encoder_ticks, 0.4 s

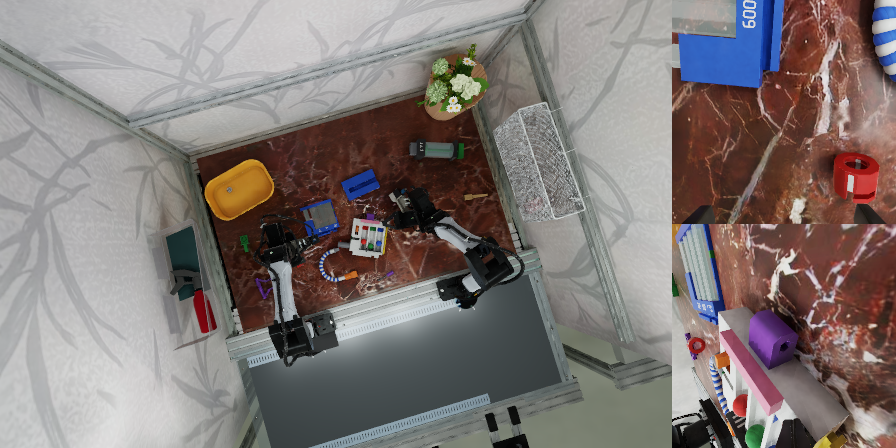R joints 18 105 47 -5 -45 36, 303 -82 38, 9 77 -63, -7 -62 -78, 0. L joints -1 97 66 -56 10 81, 305 270 82, 5 -17 -98, -99 -13 -3, 73. Camera 285 116 1378, 5 -1 -100, -27 -96 0
2253,3238,2583,1994,1536,2454,0,2036,3149,2796,1413,2166,2971,73

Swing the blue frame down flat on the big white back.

2253,3238,2583,1994,1536,2454,0,2075,3274,2890,1412,2330,3055,75
